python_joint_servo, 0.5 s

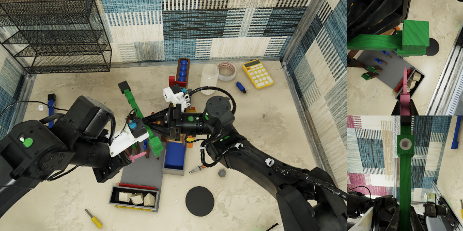R joints 27 93 52 45 -59 92, 311 14 276, 7 100 3, 2 3 -100, 14. L joints -42 83 93 -76 12 19, 215 67 267, 15 -43 -89, -90 -43 6, 11. Camera 19 -46 827, 49 -2 -87, -5 -100 -1
right.servo_j([0.470, 1.622, 0.916, 0.783, -1.036, 1.603])
right.gripper.move(0.014)
left.servo_j([-0.739, 1.442, 1.626, -1.322, 0.212, 0.333])
left.gripper.move(0.011)

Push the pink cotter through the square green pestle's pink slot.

right.servo_j([0.470, 1.630, 0.906, 0.758, -1.036, 1.590])
right.gripper.move(0.000)
left.servo_j([-0.752, 1.389, 1.550, -1.207, 0.197, 0.329])
left.gripper.move(0.000)
